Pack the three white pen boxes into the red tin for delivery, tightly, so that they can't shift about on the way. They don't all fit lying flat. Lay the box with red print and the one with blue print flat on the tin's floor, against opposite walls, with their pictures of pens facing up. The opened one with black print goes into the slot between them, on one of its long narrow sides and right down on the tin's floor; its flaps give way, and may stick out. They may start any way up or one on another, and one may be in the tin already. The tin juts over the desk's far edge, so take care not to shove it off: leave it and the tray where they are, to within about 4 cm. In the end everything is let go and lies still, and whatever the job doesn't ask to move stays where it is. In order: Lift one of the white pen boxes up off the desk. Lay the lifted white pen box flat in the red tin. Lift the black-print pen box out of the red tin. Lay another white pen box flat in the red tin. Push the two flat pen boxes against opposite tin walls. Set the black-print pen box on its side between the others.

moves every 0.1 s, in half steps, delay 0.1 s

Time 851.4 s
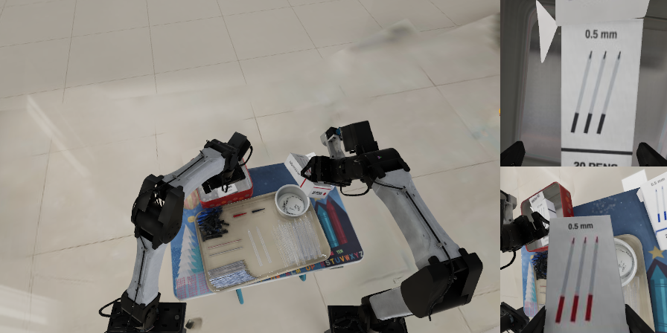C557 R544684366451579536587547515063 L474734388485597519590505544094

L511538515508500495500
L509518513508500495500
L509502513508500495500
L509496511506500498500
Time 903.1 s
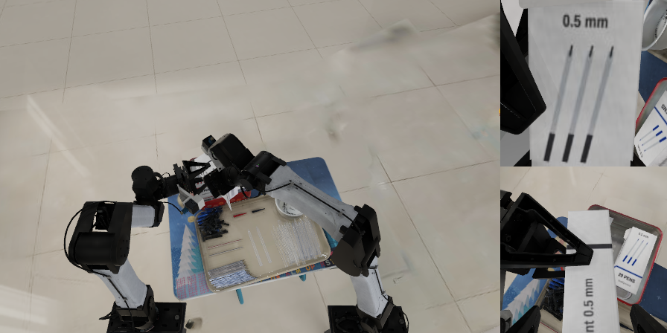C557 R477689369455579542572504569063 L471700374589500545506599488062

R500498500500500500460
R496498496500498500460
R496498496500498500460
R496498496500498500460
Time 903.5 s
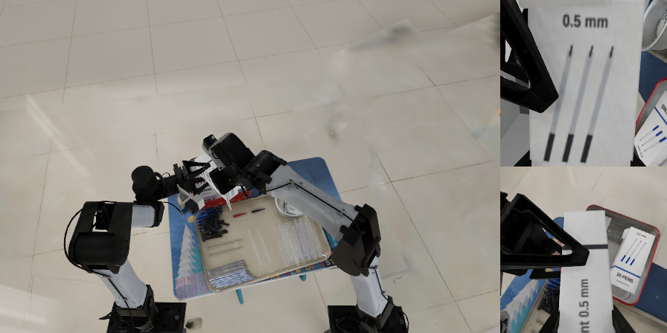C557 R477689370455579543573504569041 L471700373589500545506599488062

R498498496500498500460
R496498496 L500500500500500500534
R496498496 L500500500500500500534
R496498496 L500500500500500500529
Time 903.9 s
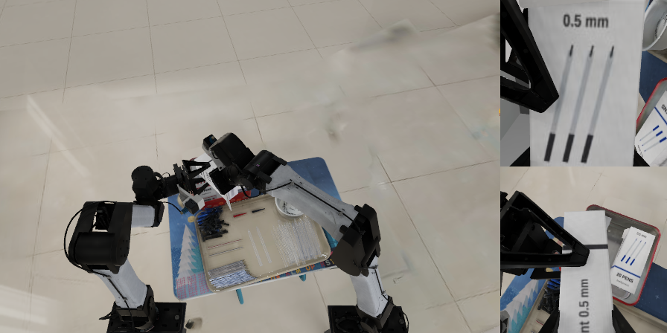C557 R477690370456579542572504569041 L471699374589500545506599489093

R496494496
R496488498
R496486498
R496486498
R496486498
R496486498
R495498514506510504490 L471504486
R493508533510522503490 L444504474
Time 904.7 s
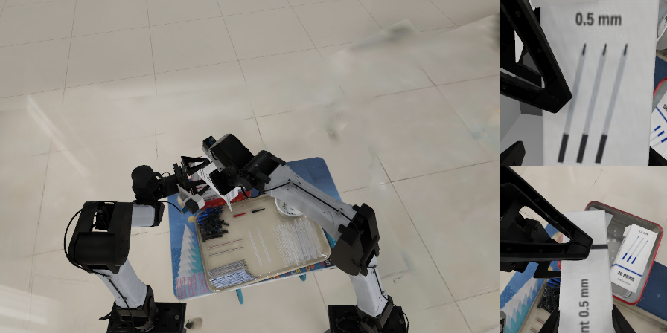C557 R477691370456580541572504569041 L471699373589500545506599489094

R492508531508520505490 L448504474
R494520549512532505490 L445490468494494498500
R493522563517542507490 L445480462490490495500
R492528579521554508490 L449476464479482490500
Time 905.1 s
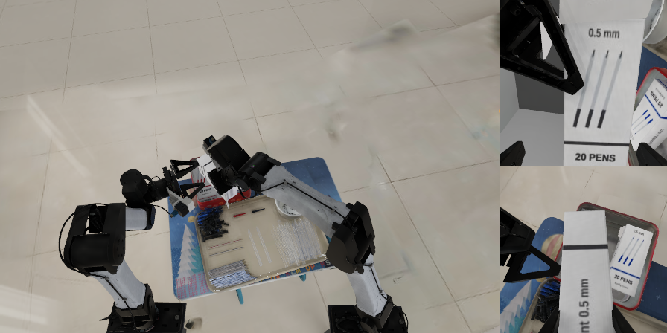C557 R477695375461579548579502561041 L462700370587501549507599486094

R493532583523558508490 L456478475471476486500
R493510563521544510490 L477490486473482490500
R493492557521540512490 L477492492469476488500
R492478553523538512490 L473498494467472487500
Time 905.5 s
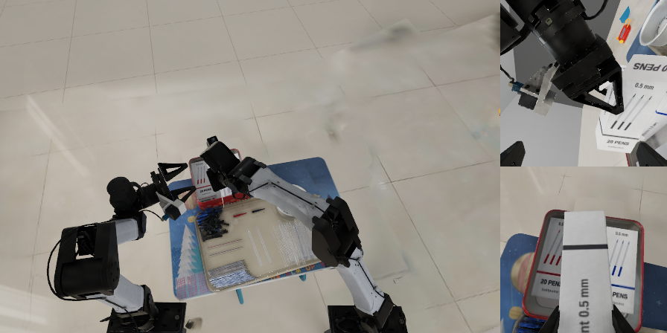C557 R477706383474577558590498543041 L457695367583501556513597478094

R490474547521532512490 L474502496469474488500
R494480529517524509490 L470500496467472489500
R499480514510516505490 L466500497465470487500
R499476508510512505490 L472504496469474488500
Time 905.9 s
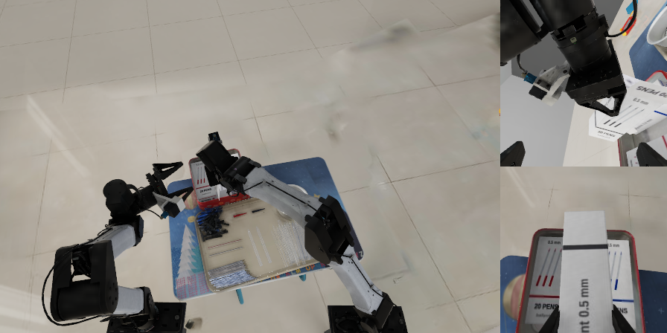C557 R476706388478573564594499534041 L455692365576505565521593469094

R496474506510510505490 L472506496469474488500
R498478504508508503490 L474514498469476488500
R498478504508508503490 L474512496469474490500
R498480504508506503490 L476510496475478492500
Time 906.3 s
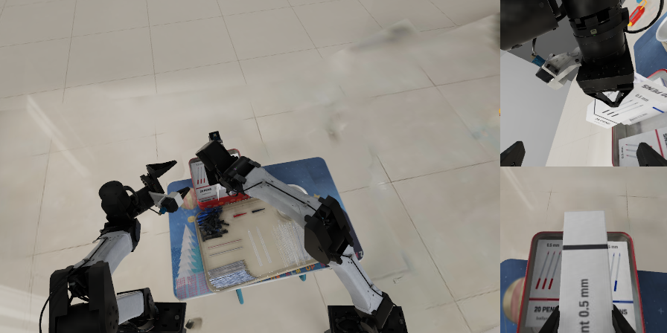C557 R476705388478573565594499533041 L452690365569509572529588461094

R498480502508506503490 L476510496475478492500
R498480502508506503490 L476510496475480492500
R498480502508506503490 L476506496477480492500
R498480502508506503490 L480504498483484493500
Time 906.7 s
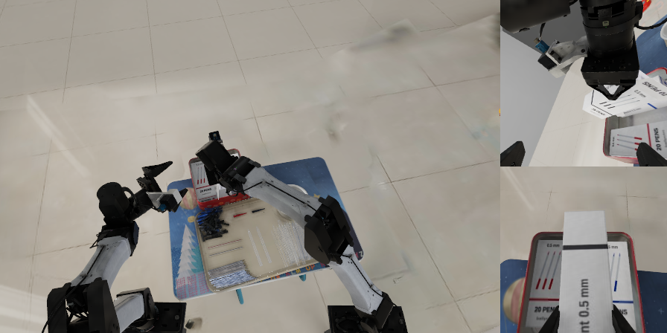C557 R476705388478573565595499533041 L450690364563514576536582455094

R498480502508506503490 L484502499490488497500
R498482502506506504490 L488502501494492498500
R500484502506504504490 L490498501498494500500
R502486504504504504490 L490494501
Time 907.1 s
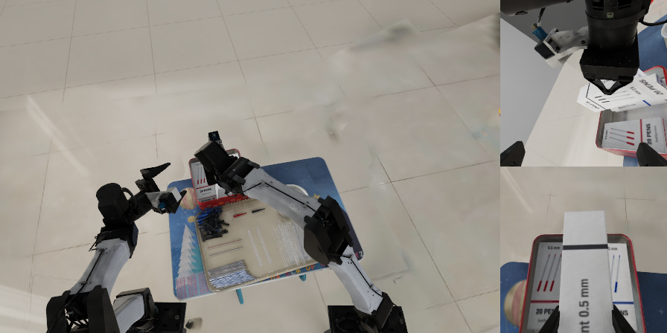C557 R476704388479571567595499531041 L449691364561517577538579452094

R502488504 L492492501
R504490502 L492490501
R504490500 L492490501
R504492500 L492490501
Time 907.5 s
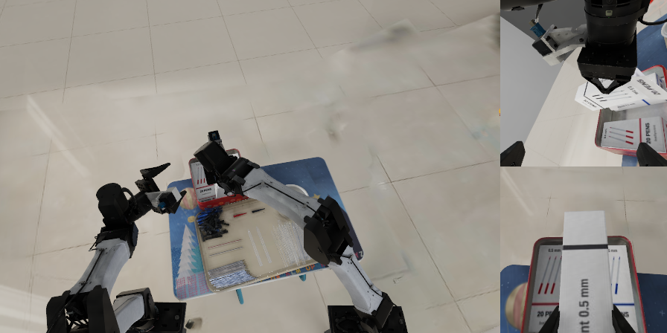C557 R475704389479570568595500530041 L449692364560518578539579452094

R504492500 L492490501
R504492500 L492490501
R504492500 L492490501
R504492500 L492490501
R504492500 L492490501
R504492500 L494490500
R504492498 L496492500
R504492500 L498496500
R504492500 L498496502
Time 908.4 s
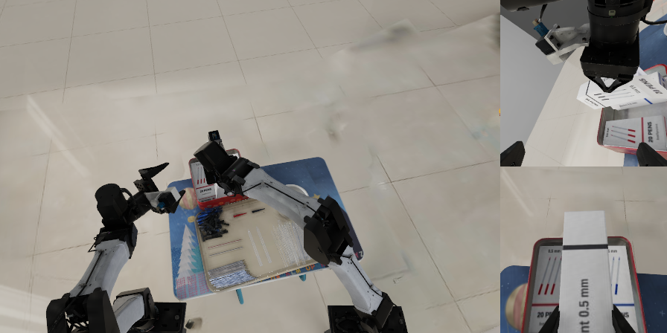C557 R475704389479570568595500530041 L448691364560517578539579453094

R502492498 L498496502
R504492500 L498496502
R504492500 L498496502
R502492498 L498496500
R502492498
R502492500
R502492498
R504492500
R498522502502500498490
R494550504
R494548504
R492554505
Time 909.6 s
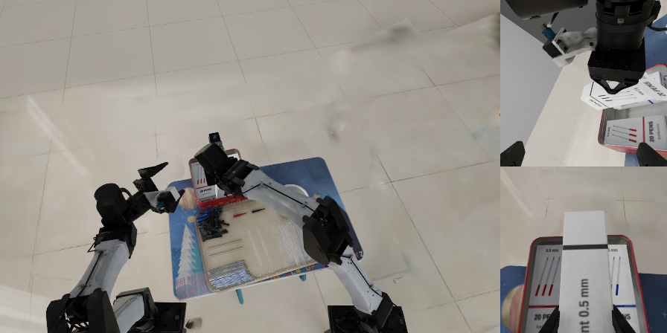C557 R476708389480570568596499530041 L448690364559517579539579453094

R489556507
R490566505
R492574503
R494572502
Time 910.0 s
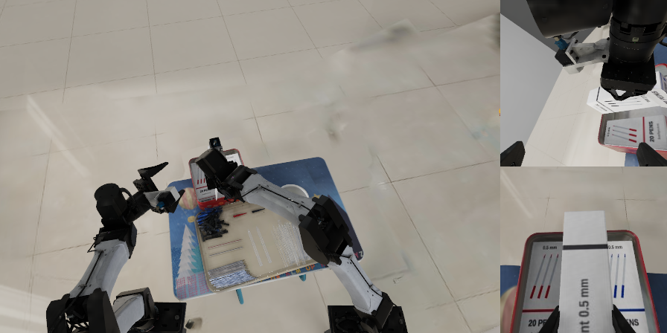C557 R475714389479569569596499529041 L448690364559517579539579453094

R496566502
R496550502
R496544500
R496542502
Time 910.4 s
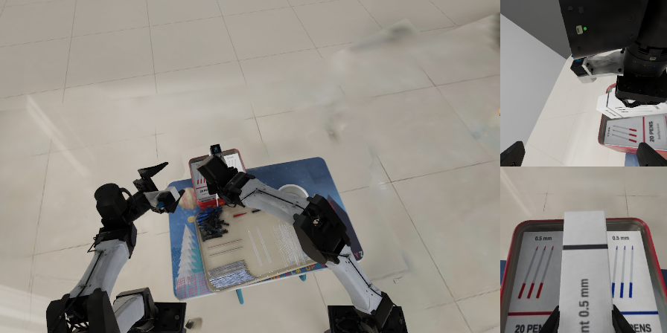C557 R475720389479569569596499529041 L448690364559517579539579453094

R498546500
R500544498
R502544498
R502542498
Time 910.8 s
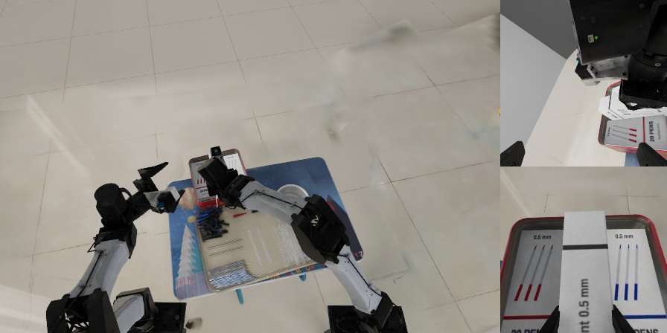C557 R475723389479569569596500529041 L448690364559517579539579454094

R502542498
R502544496
R502544496498498494490
R502540496498498494490
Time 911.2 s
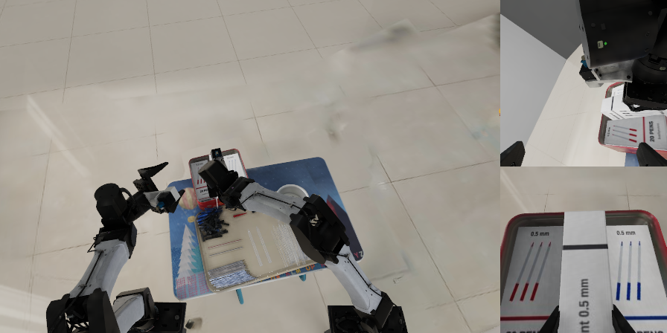C557 R475725389478569570596500529041 L448690364559517579539580454094

R502532498
R502528498
R502528498
R502528498498500494490
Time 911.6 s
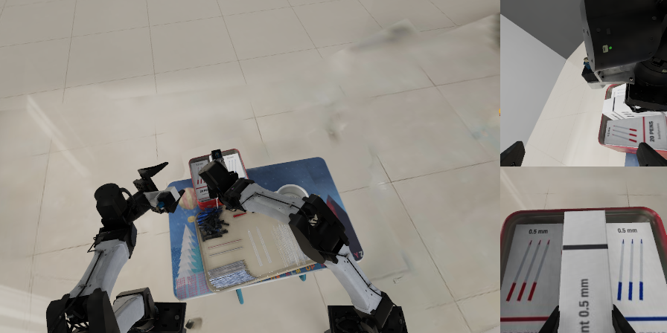C557 R475726389478568570596500529041 L448690364559517579539580454094

R502528496498498494490
R502528496498498494490
R502526496498498494490
R502528496498498494490
R502528496498498494490
R502528496498498494490
R502528496498498494490
R502528496498498494490
R504526496498500494490
R504520496
R504514498
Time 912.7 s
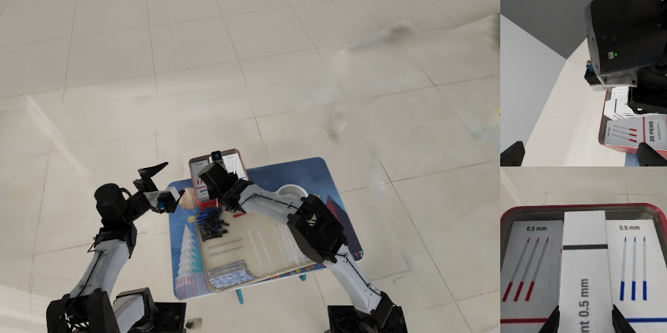C557 R475728389479568570596499529041 L448690364559517579539580454094

R504514498
R504514498
R504514498
R504514498
R504514498
R504514498
R504514498
R504514498
R502514498
R504506498498498496514
R504500498498498496506
R504500498496498496506
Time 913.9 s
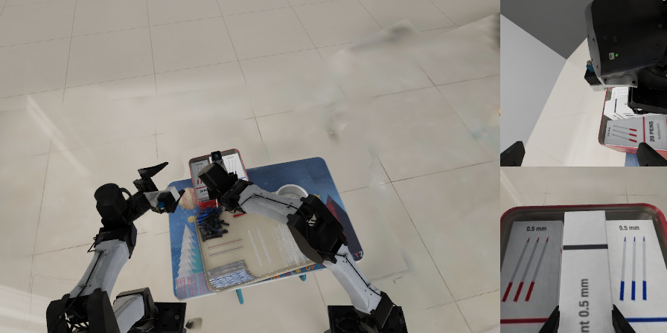C557 R475728389479568570596499529050 L448690364559517579539580454094

hold
R502472498
R504444498
R512412495
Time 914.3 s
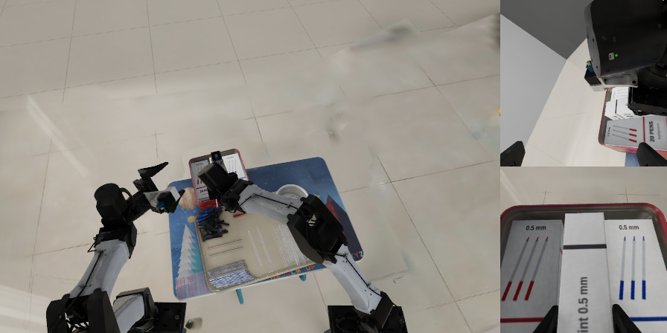C557 R475726389480569570596498529047 L448690364559517579539580454094

R521394492
R551398480494502498540
R570394474494504500540
R578402472494504502530
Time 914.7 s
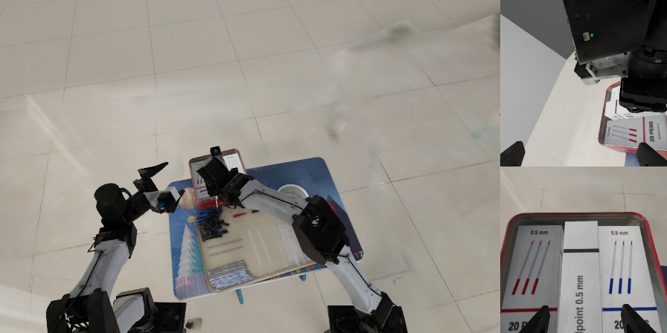C557 R478717387482571568596497529086 L448690364559517579539580454094

R590422473492504503508
R594442470490504501504
R588454469488504501500
R584452467488504503500
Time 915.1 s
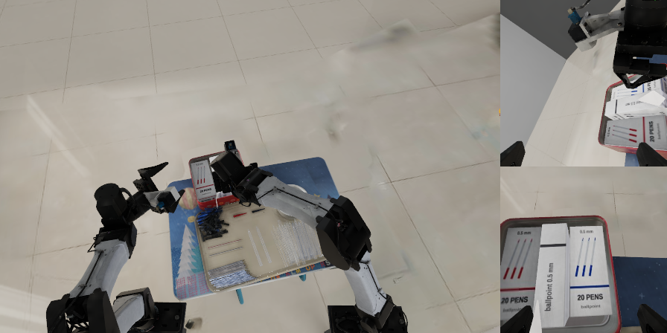C557 R491710384485572568597496526093 L448690364559517579539580454094

R576448468488502505500
R572452468490502505500
R562456471490502505500
R550464472490500503500
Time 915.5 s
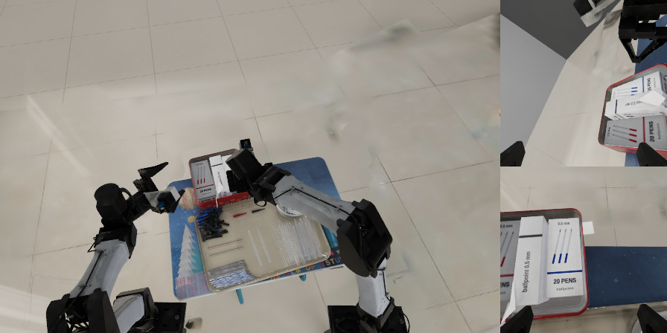C557 R501705381486574566597497523093 L448690364559517579539580454094

R542470475490500503500
R538474477492500503500
R536474477492500503500
R534472479492500503500
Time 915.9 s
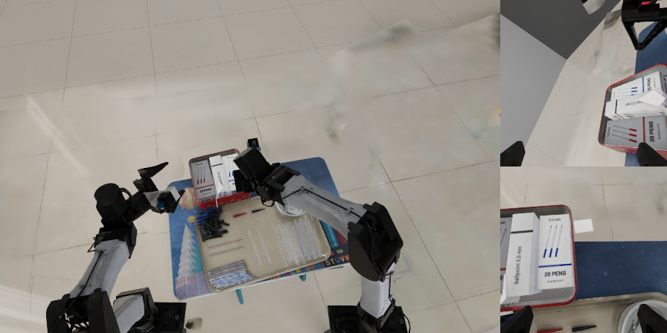C557 R505704380487575565597497522093 L448690364559517579539580454094

R533470481494500504500
R532472479494500504500
R530474479494498504500
R523474482494498504500
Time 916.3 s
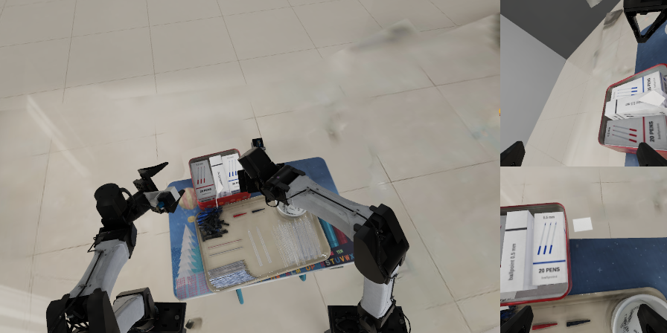C557 R508702379488576564598498522093 L448690364559517579539580454094

R519476484494498504500
R515478485494498502500
R515478485
R515476487
